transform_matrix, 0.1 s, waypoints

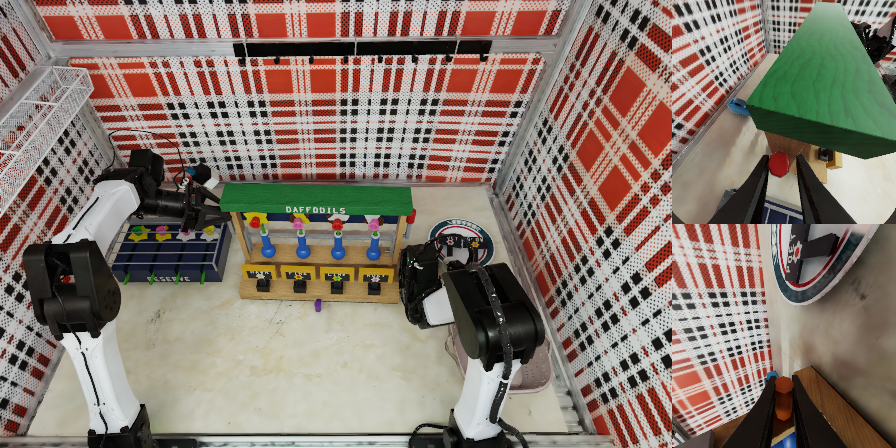R 446 -254 70, 90 -4 -43, -43 3 -90, 17. L 460 186 212, 20 -86 -48, -97 -24 2, 30. Camera -130 -72 877, 64 1 -77, 0 -100 -1
right matrix: -0.044 -0.428 0.903 0.446 -0.999 0.029 -0.035 -0.254 -0.011 -0.903 -0.429 0.070; gripper: 0.017
left matrix: 0.129 -0.971 0.202 0.460 -0.458 -0.239 -0.856 0.186 0.879 0.018 -0.476 0.212; gripper: 0.030

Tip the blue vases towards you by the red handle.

right matrix: -0.052 -0.428 0.902 0.442 -0.999 0.034 -0.041 -0.264 -0.014 -0.903 -0.429 0.070; gripper: 0.013
